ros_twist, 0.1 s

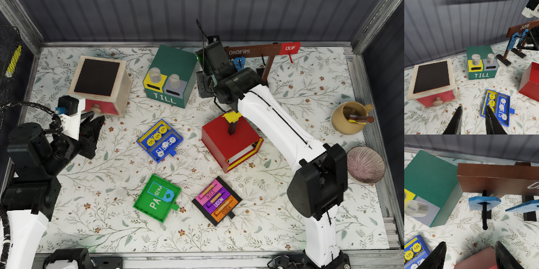R 487 -45 187, 62 9 -78, 15 -99 0, 54. L 336 247 254, 84 -39 -37, -42 -91 1, 24. Camera 1 2 928, 40 -1 -92, -1 -100 1

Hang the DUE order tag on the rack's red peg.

right_twist: {linear: {x: 0.005, y: -0.005, z: -0.018}, angular: {x: -0.03, y: 0.01, z: 0.00}}
right_gripper: {position: 0.054}
left_twist: {linear: {x: 0.000, y: 0.000, z: 0.000}, angular: {x: 0.00, y: 0.00, z: 0.00}}
left_gripper: {position: 0.024}
